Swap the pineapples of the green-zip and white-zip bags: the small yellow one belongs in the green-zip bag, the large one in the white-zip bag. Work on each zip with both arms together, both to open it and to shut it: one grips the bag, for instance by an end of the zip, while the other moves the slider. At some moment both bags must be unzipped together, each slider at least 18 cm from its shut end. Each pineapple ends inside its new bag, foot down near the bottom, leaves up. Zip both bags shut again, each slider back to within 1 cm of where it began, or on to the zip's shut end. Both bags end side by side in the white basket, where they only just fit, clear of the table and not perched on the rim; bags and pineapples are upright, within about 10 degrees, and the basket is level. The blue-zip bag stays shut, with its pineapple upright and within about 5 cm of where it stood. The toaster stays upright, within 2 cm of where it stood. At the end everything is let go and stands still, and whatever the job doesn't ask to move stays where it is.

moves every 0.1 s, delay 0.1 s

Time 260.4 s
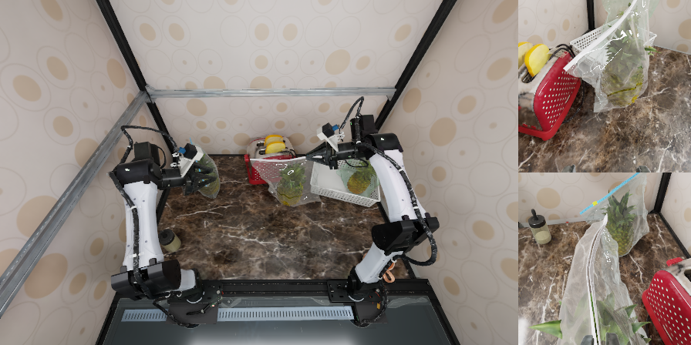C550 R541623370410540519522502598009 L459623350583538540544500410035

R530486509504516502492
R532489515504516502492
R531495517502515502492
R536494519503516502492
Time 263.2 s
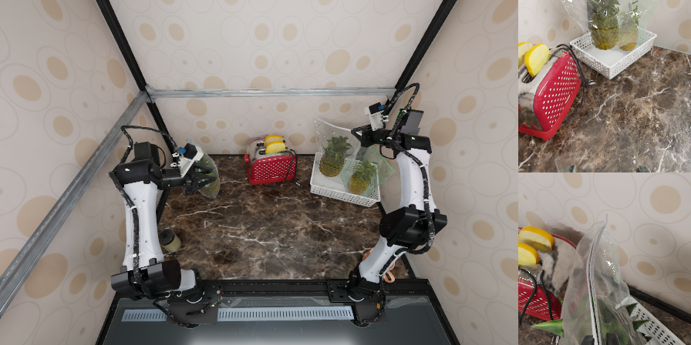C550 R592624408454541579587503549009 L459623350583538540544500410035

R500489510506501499492
R499488509507500499492
R499488509507500499492
R499488508507500500492
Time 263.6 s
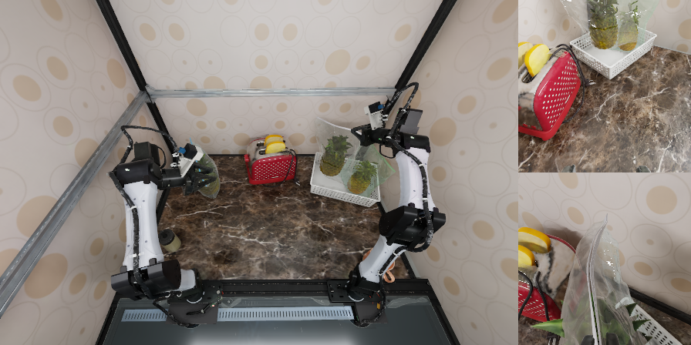C550 R593624409455542579588503548009 L459623350583538540544500410035

R499488508507500500492
R499489508506500499492
R500492506505500499492
R500495504503500499492
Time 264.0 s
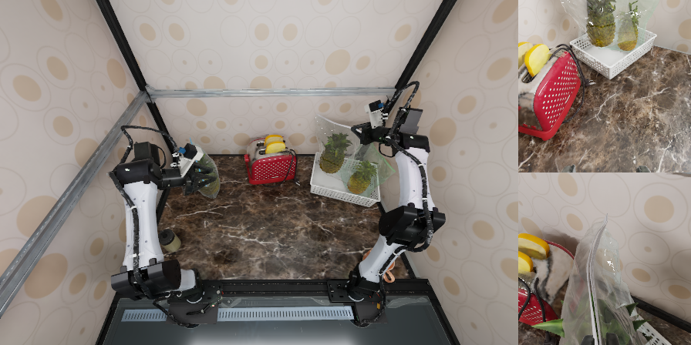C550 R592622410455539581588501548009 L459623350583538540544500410035

R501497502
hold
hold
hold
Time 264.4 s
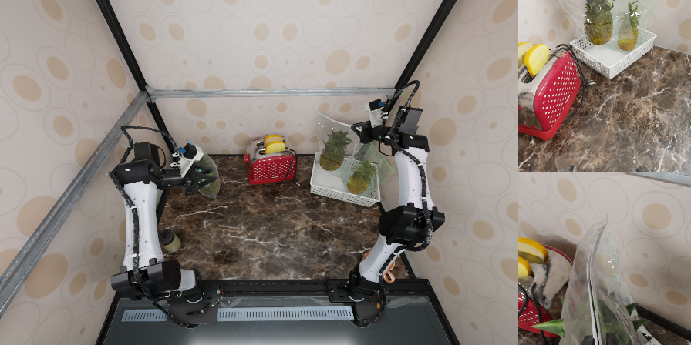C550 R592621411455537581588500548009 L459623350583538540544500410035

hold
R501513499
R502526499
R502537498
R502534494
R503520492505499499492
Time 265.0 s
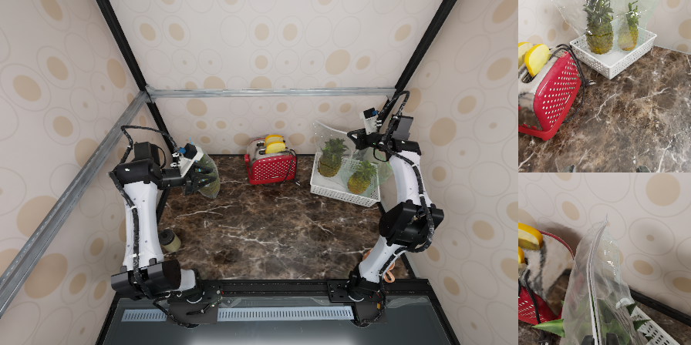C550 R593634413455541579588504548009 L459623350583538540544500410035

R502509491508499499492
R501499491508498499492
R501497492508498499492
R501497491507498499492
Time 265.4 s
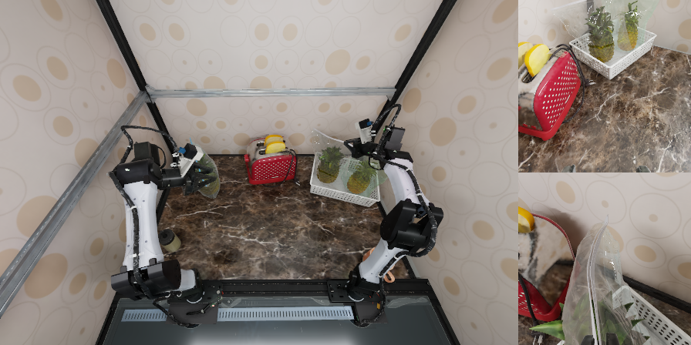C550 R593644413456541580588504547009 L459623350583538540544500410035

R500498490506498499492
R500497490505498499492
R499495490504498500492
R499497490503498500492
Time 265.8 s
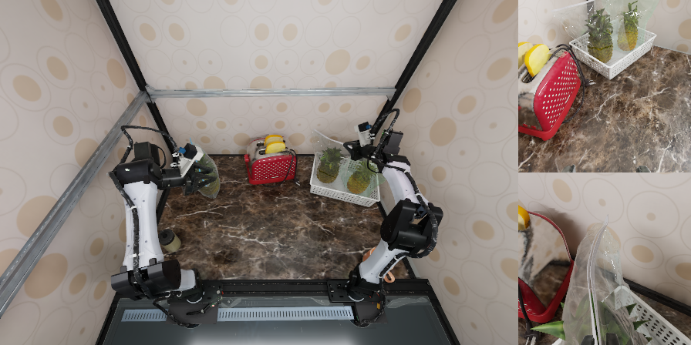C550 R594647413456539581588502547009 L459623350583538540544500410035

R499500489503498500492
R499502489502498500492
R500502489
R500501489
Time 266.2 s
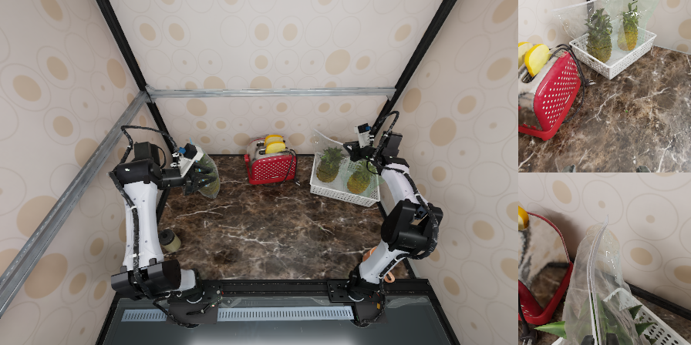C550 R594648413456537582588500547008 L459623350583538540544500410035

R500501489
R499501489
R499500489
R499500489
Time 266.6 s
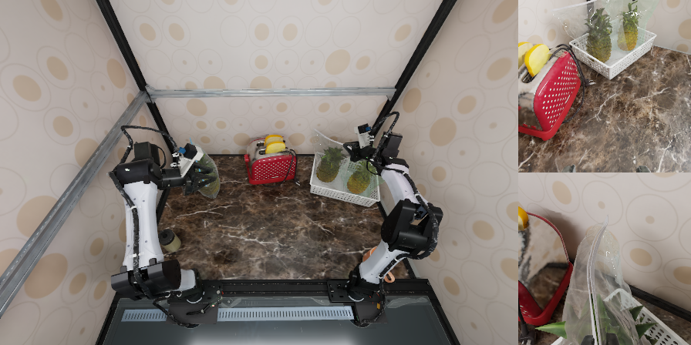C550 R594648413456537582588500547008 L459623350583538540544500410035

R499501489
R499500490
R500501493
R499501496
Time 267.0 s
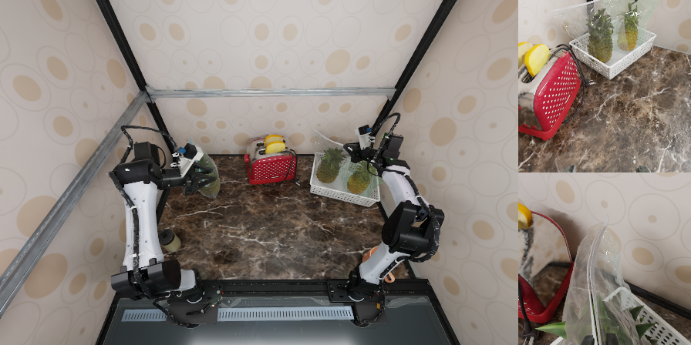C550 R594648411455537582588500548008 L459623350583538540544500410035

R499500497
R499500498
hold
hold
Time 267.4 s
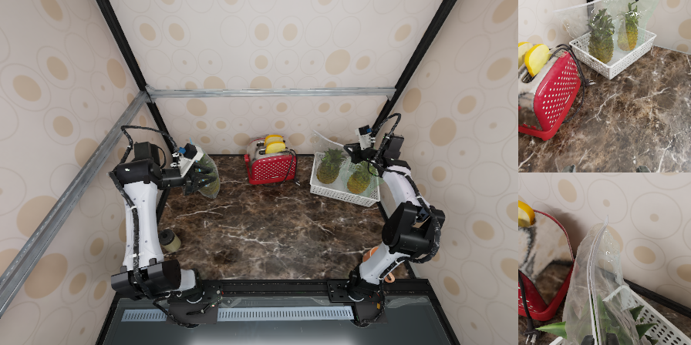C550 R594648410455537581587500549008 L459623350583538540544500410035

hold
hold
R500500500500500500532
R500500500500500500532
R504484492500500500523
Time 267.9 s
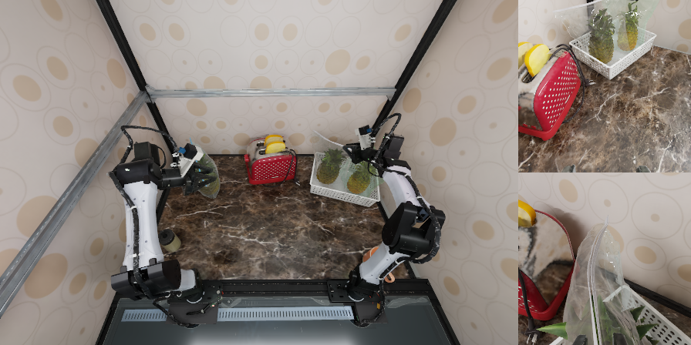C550 R593647410454537581587500549028 L459623350583538540544500410035

R509470485
R513463472497503499500
R512461461495505498500
R508473455491507497500
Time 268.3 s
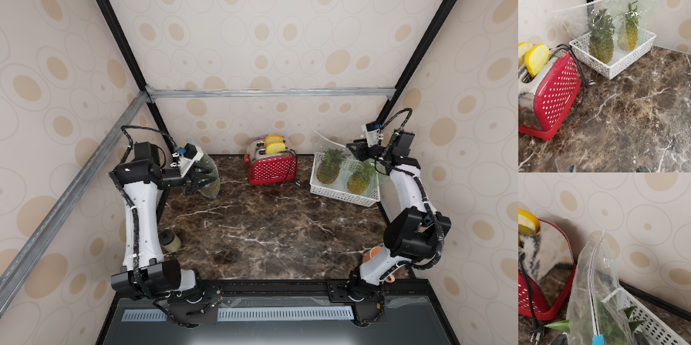C550 R596638405456536582588499548039 L459623350583538540544500410035

R507487458488507497500
R509500466487508498500
R510511479487507499500
R510513484488507499500
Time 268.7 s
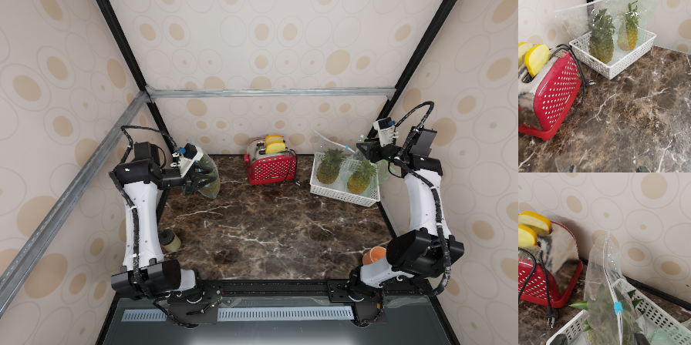C550 R597627391460539583590498544039 L459623350583538540544500410035

R509510486490507498500
R509506485492506498500
R509501486494506497500
R509500489495505497500
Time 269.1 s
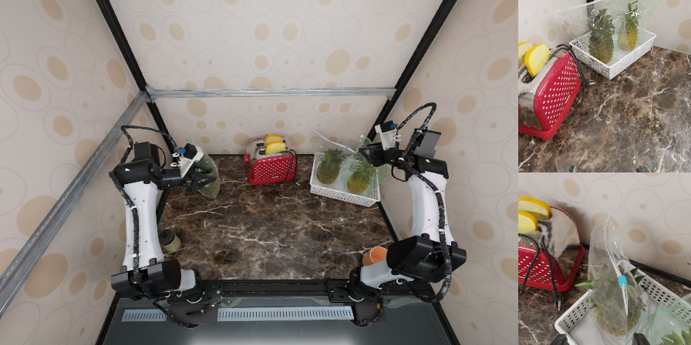C550 R598628386464546581591501541039 L459623350583538540544500410035

R508502492495505498500
R508504493495505498500
R508505493495505498500
R508503493495504498500
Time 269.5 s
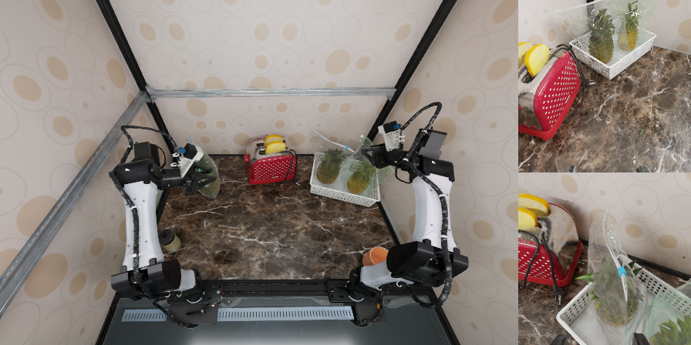C550 R599627382466547581592500538039 L459623350583538540544500410035

R507503495495504498500
R507503498496503498500
R506506500496503499500
R506506501497503499500
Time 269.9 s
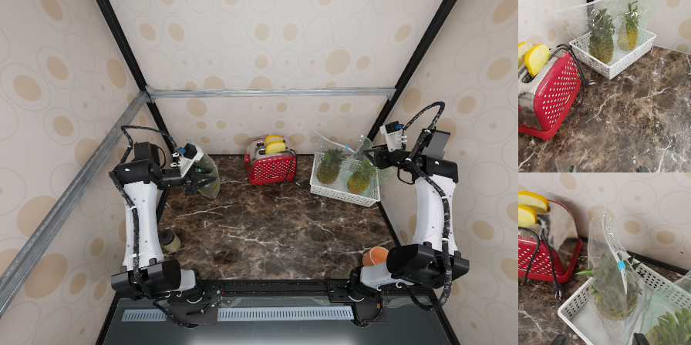C550 R599626380467549581593500537039 L459623350583538540544500410035

R506506502497503499500
R506506502497503499500
R505505502497503499500
R504504502
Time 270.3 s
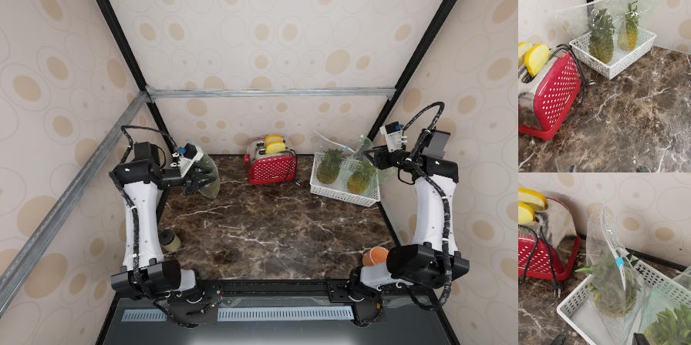C550 R600626380469550581593500536039 L459623350583538540544500410035

R503504503
R501505503
R501504503
R500503503
